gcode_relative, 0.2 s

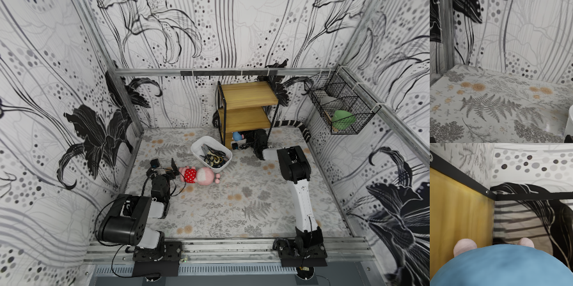R 612 -92 76, 75 60 -27, 29 7 95, 74. L 354 316 162, 98 19 -7, 20 -97 13, 89. Camera -128 62 893, 64 -1 -77, -1 -100 -1

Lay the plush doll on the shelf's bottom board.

T1 G91 G1 X-0.6 Y-0.8 Z-2.1 A0.0 B0.3 C-0.1 S33.8
